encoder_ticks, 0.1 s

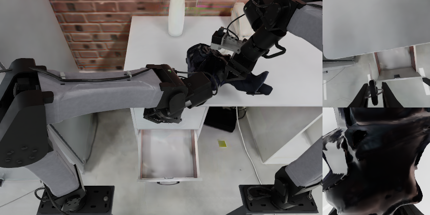R joints 15 95 93 -69 -9 -43, 347 -179 569, 24 24 -94, 84 -53 8, 69. L joints -62 94 74 -61 -32 -50, 233 55 506, 53 14 -84, -11 -97 -23, 22. Camera -126 58 1002, 60 -1 -80, -1 -100 1
2216,3132,3102,1257,1950,1562,69,1337,3123,2891,1359,1689,1478,22

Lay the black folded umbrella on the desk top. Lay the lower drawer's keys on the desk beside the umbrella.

2204,3229,3209,1201,1958,1593,58,1405,3168,3005,1320,1720,1561,11
